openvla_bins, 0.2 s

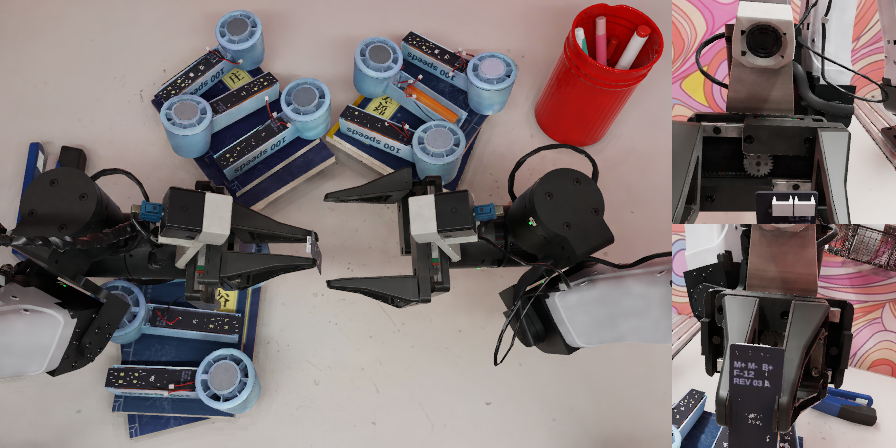R 3 15 569, -99 2 -11, -5 -98 19, 72. L -30 21 548, 100 2 -5, -3 96 -27, 19. Camera 711, 1 -44 -90

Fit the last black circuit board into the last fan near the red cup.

125 128 127 128 128 128 201 129 128 128 128 128 128 0
